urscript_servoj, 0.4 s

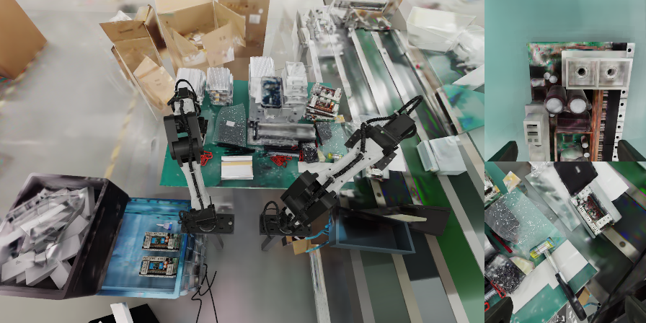R joints -53 76 79 -59 -6 -9, 215 -410 240, 41 -38 -83, -68 -74 0, 94. L joints 14 120 87 -47 3 17, 425 248 27, 19 -1 -98, -6 -100 0, 81. Camera -185 36 905, 46 -1 -89, 2 -100 2
servoj([-0.9168, 1.3324, 1.3716, -1.0289, -0.1005, -0.1494]) # right
rq_move(0) # right
servoj([0.2423, 2.0891, 1.5257, -0.8196, 0.0593, 0.2921]) # left
rq_move(35) # left

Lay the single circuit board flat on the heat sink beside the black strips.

servoj([0.2429, 2.0884, 1.5286, -0.8240, 0.0607, 0.2962]) # left
rq_move(198) # left
